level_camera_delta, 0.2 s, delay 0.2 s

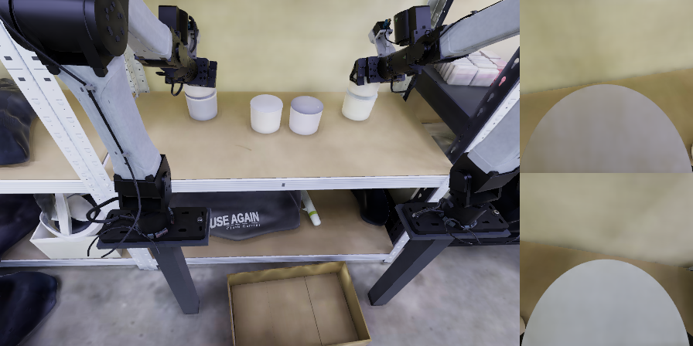R 320 365 748, -18 62 76, 97 0 23, 89. L -162 371 720, 10 61 79, 99 0 -12, 88. Camera 970, 2 72 69, 100 -3 0

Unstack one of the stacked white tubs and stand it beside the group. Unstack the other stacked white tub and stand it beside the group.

R500487501503500501483 L500486500501500500484
